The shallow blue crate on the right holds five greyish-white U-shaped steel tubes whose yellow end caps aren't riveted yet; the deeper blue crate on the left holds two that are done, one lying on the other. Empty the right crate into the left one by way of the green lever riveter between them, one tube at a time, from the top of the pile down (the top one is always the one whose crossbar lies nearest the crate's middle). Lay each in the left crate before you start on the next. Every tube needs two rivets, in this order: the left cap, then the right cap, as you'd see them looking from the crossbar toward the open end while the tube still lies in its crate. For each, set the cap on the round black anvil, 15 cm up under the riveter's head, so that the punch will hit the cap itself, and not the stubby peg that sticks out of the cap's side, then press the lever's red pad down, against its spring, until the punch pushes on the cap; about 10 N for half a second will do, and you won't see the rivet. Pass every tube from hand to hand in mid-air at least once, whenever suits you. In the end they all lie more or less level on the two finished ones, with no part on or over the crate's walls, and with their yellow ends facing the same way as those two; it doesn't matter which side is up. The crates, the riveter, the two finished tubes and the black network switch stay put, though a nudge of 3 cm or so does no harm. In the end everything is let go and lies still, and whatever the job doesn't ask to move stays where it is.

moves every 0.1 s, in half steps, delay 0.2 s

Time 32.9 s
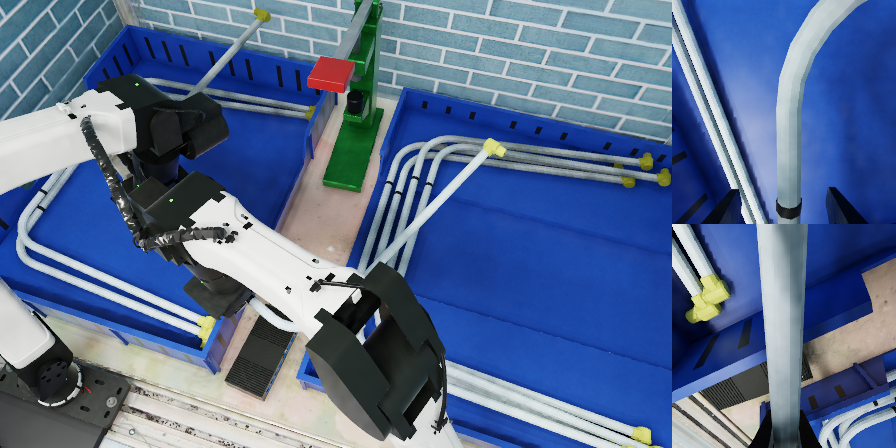C558 R462673330508599512566486573012 L422671363469595505566517573051

R503504495 L493494511505502503467
R503504497 L490492507506502505487
R503504497 L490492507506502505487
R503504497 L490490507506502505487
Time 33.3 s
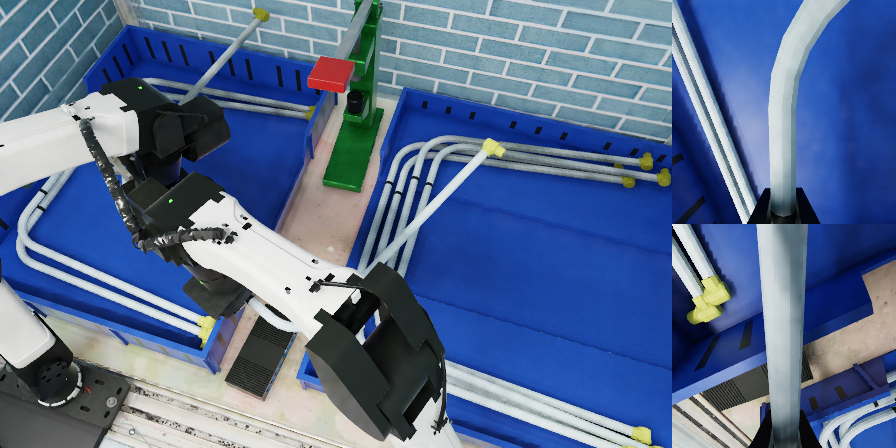C558 R462673330508599512566486573012 L422672363469595505566517573013

R503504497 L492490507506502505490
R505504496 L492490507505502503490
R505502496 L494492506
R505500496 L495492504
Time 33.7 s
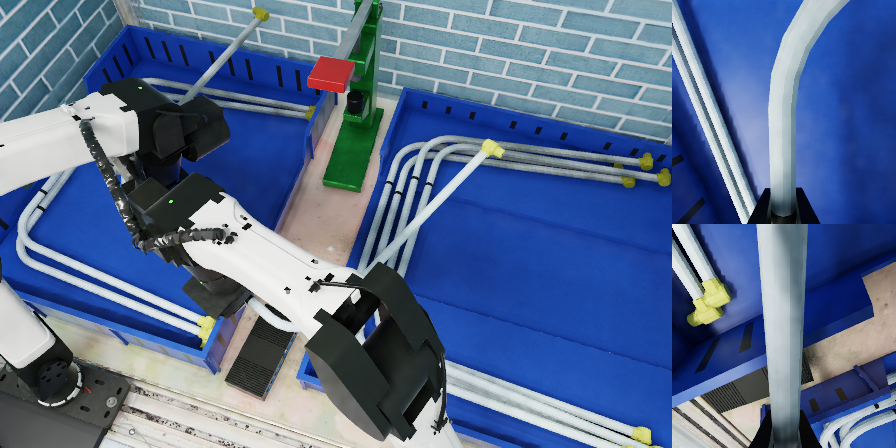C558 R462673330507599513566486573012 L421672364469595506566517573013

R506500494 L497492503
R506500494 L497492503
R506500494 L497492503
R506500494 L497492503
R506500494 L497494503
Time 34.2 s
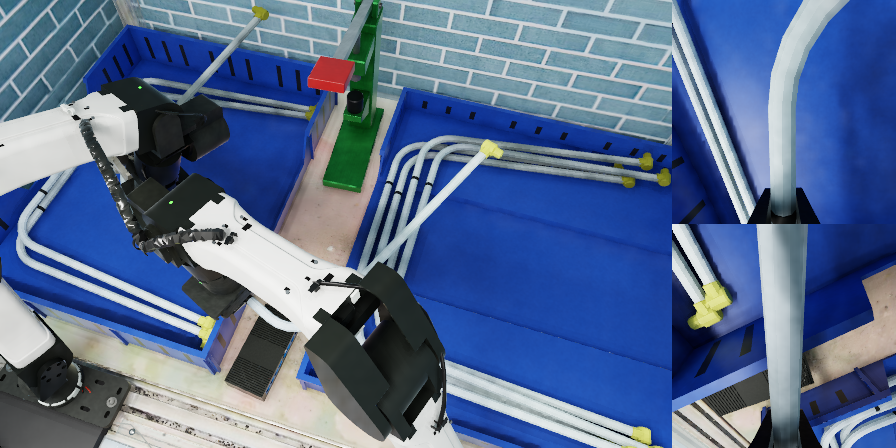C558 R461674330507599513567486573012 L421672364468595506566517573013

R508500493 L499494503
R508500493 L498496501
R508500493
R508500493
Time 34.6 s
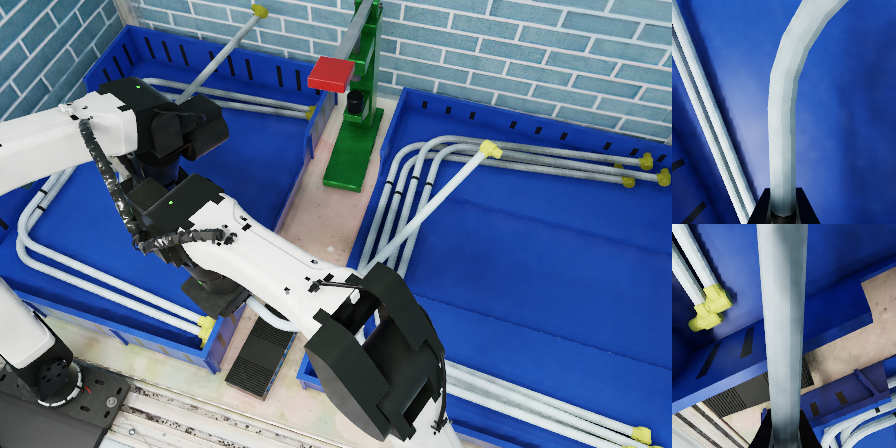C558 R461674331507599514567485573012 L421672364468595507567517573013

R508500493
R508500493
R508500493
R508500493
R508500493
R508500493
R508500493
R506500492
R506500492
R506500492
R506502492
R506502492
R508500491495500497534
R508500491495500497534
R506490494498500501525
R481478514509500514500 L514508498496498495490
R469462522515506522500 L518512498496496493490
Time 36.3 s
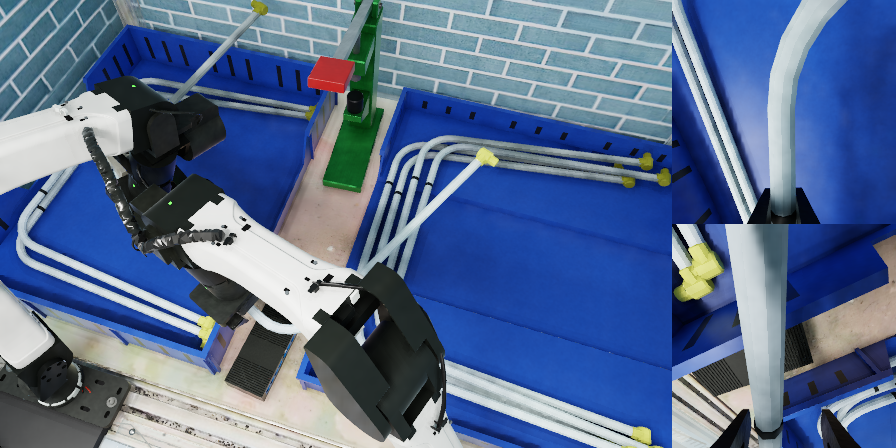C558 R467673326515599507565485574045 L419670365465593509567518572013

R466444525520510529500 L518512498495496491490
R465428528524518536500 L500508506493496498490
R462420531526524544500 L478502515490494503490
R460420533528532550500 L451492526486494509490
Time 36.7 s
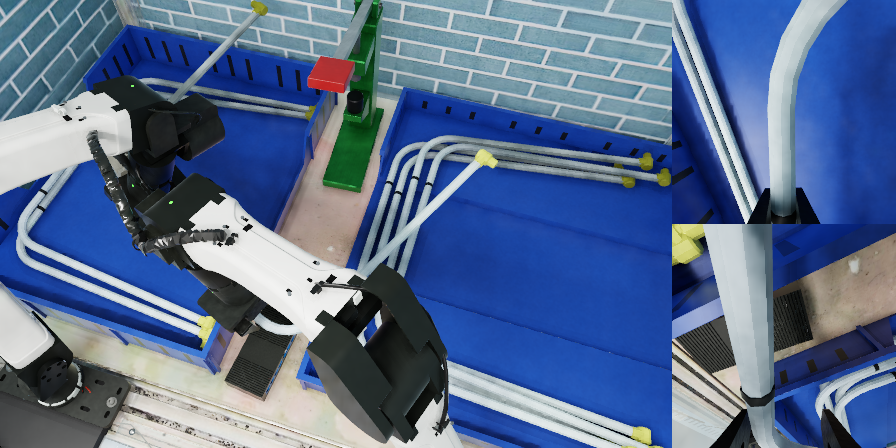C558 R471671323520598503565484574045 L418670364465593509567518572013

R459426536527536552500 L432482532483494514490
R453448538525528547500 L450484522487500511490
R454456540523528545500 L446482521487502511490
R454460540523530547500 L436480522485502511490
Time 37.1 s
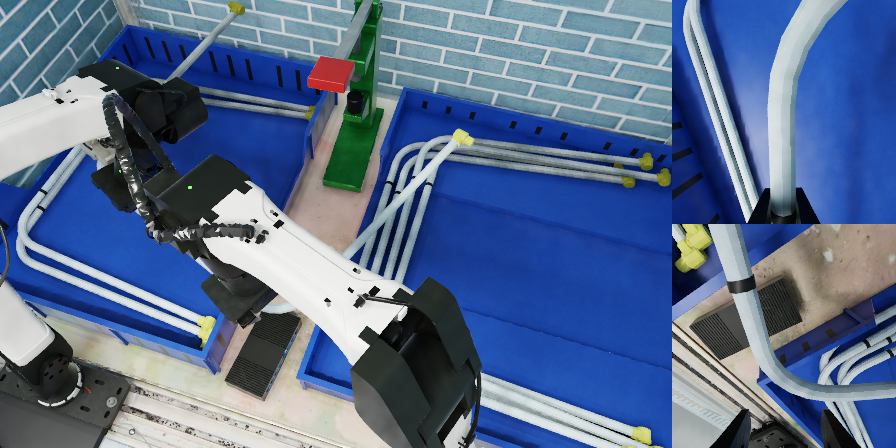C558 R473661323513599507574486566045 L412669368464593503562522575013

R452462542523528547500 L442480522487502511490
R450452549527530552460 L432480530487500511490
R448446556529534558460 L429480529487500511490
R447452557528528554477 L443484524488502508490
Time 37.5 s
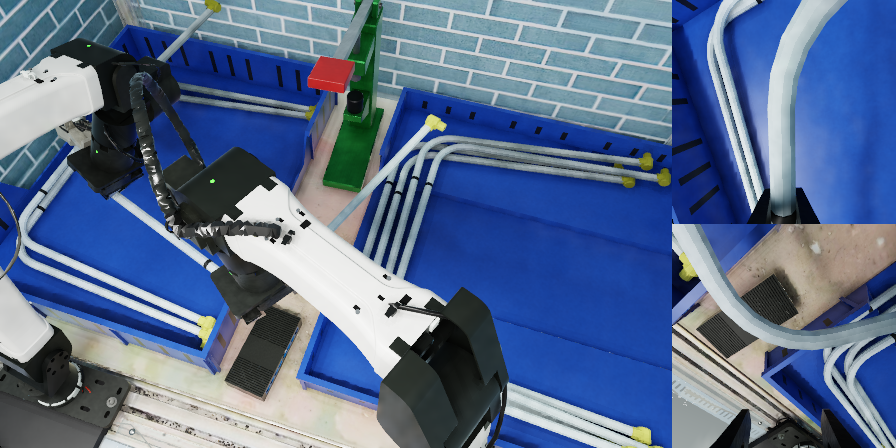C558 R476657322507599508584490554034 L402666372461592497558528576013

R446446561530532556500 L437484526490502507490
R445440565531534559500 L435482527490502507490
R449434573532540563500 L438484530491502505490
R454426580536542566500 L442486529493500504490
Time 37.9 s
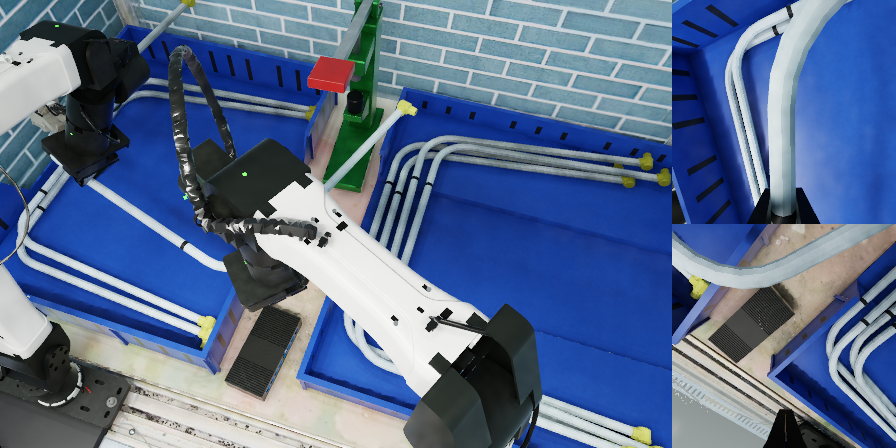C558 R478653323498599511591497541000 L392663377460591492556531577013

R451420585536542568500 L465494515493504504490
R450416589538542568500 L483498507493506504490
R450412593538542568500 L494500502493506504490
R451408597538540568500 L498502501495506504490
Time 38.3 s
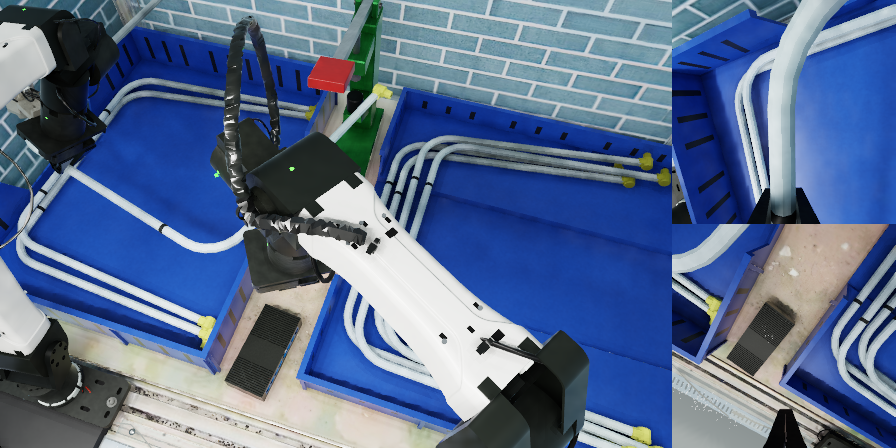C558 R481648326486597518597510521000 L384661380459591491553532579013

R455404602540540567500 L499502503495504504490
R455398604540540567500 L499502503495504504490
R458394607542540566500
R459388609542540568500
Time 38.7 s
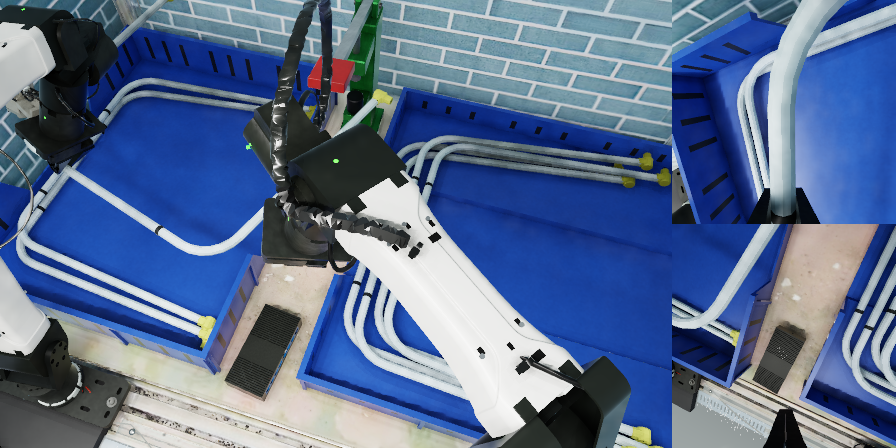C558 R483642332476593527597525500000 L384661380459591490554533577013

R455398596541528558500
R457394597543526558500
R460386601544528560500
R460392594544522553500
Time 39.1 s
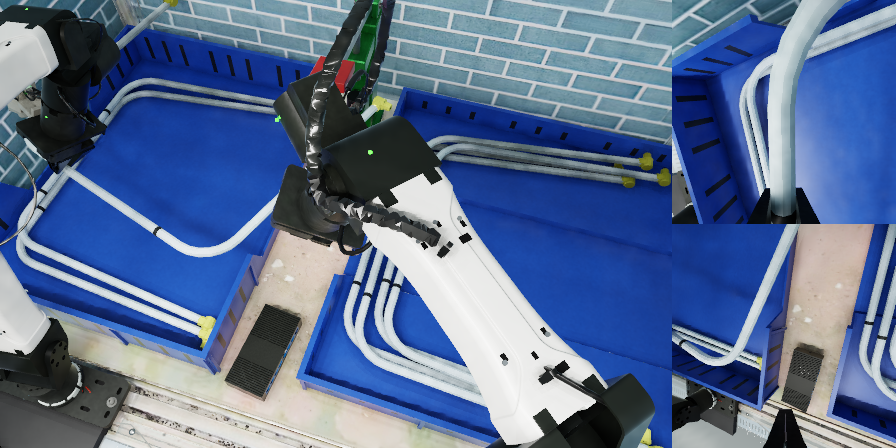C558 R485637339469588536590539483000 L383661381458590489554535576013

R465382601547526556500
R466374605548530558500
R465378595548524554500
R471370601549526556500
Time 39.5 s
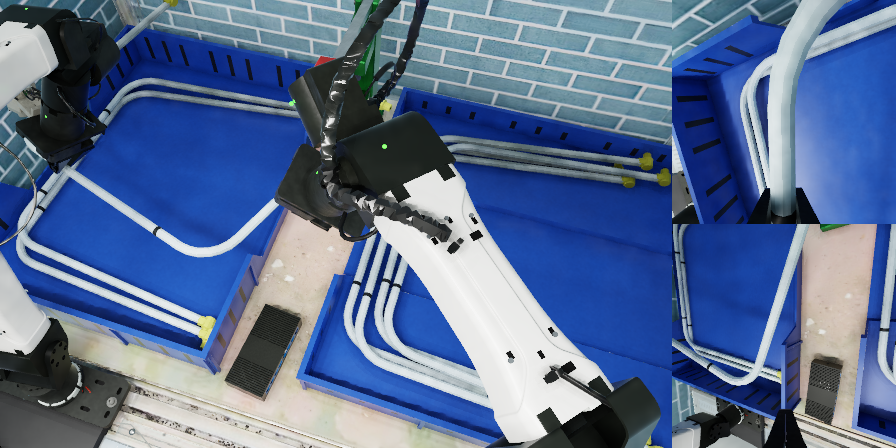C558 R485635344465584542583548473000 L383661381458590489554535576013

R466378586549518548500
R472368597550524551500
R470374585550516545500
R468378577551510541500
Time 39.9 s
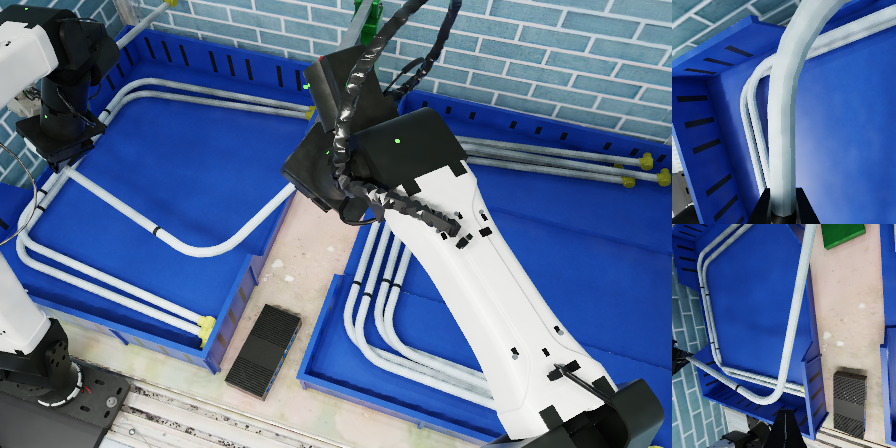C558 R486631350463579550571558461000 L383661381458590489554535576013

R473370588552518545500
R471374582551514541500
R472378576549510537500
R477370587552518540500
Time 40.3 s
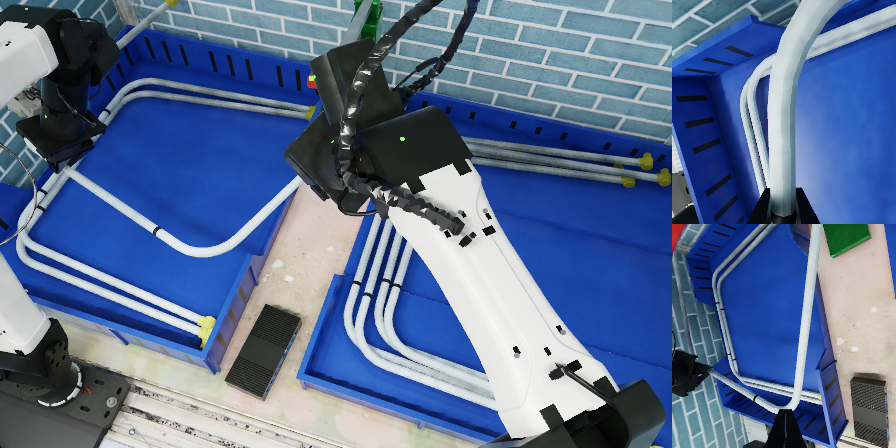C558 R486629353462575554564563457000 L383661381458590489555535576013

R476372585552516538500
R475376581551512536500
R481370592552520538500
R480376588551518534500
